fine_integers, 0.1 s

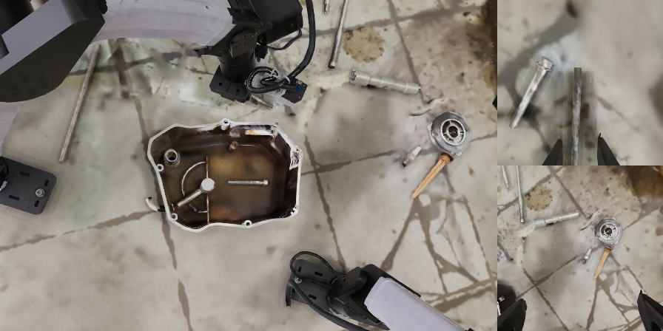R 274 -359 311, 45 -1 -89, -1 -100 0, 92. L 289 -27 17, -1 -28 -96, -100 8 -1, 26. Camera 2 0 698, 23 -11 -97, 31 -93 18
27387,-35875,31054,30533,-138,7255,9180,28931,-2703,1706,19863,-21531,2964,2565

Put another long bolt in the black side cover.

27394,-35866,31073,30531,-122,7269,9180,28978,-2607,1073,19588,-21347,2913,2612
